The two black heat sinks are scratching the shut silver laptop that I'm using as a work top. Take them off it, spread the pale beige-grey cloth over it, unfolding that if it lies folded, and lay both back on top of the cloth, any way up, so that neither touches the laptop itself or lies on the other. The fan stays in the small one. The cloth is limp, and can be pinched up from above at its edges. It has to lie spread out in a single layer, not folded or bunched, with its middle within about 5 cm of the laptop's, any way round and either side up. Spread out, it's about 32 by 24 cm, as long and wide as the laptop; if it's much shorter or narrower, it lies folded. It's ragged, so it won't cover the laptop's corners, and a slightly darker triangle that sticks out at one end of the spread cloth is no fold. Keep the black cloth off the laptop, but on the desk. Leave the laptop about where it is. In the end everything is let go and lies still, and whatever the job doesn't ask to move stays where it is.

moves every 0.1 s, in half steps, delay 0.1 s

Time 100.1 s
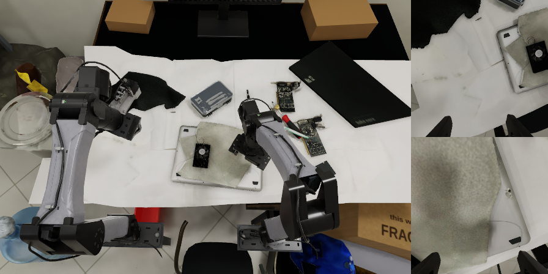C565 R535707322501600495583497445083 L443663334518593531591497459060

R586486479506516501500
R569484483506510501500
R565484484506508499500
R571486483504510500500
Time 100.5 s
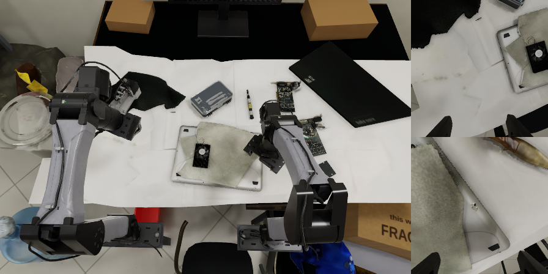C565 R546707321500600496577497436083 L443663334518593531591497459060

R586488477504514500500
R568486481504510500500
R564486480504508500500
R568486479504508500500
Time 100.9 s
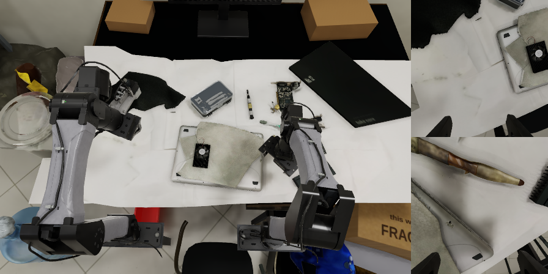C565 R558707319500600496569497428083 L443663334518593531591497459060

R584486474504514500500
R564486478504508500500
R562486480504506498505
R568486481504508498505
